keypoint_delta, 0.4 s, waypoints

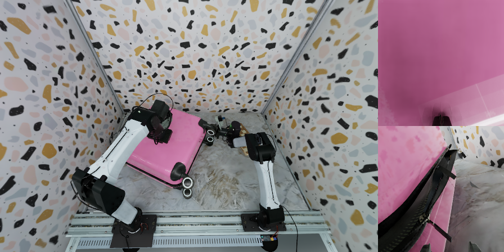R 133 721 581, -97 0 24, 22 35 91, 33. L -118 566 388, 11 95 29, 94 0 -35, 0. Camera 802, 1 77 64, 100 -1 0

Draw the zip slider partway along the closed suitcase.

R491493499499497492500497502 L500514501502497504502497505
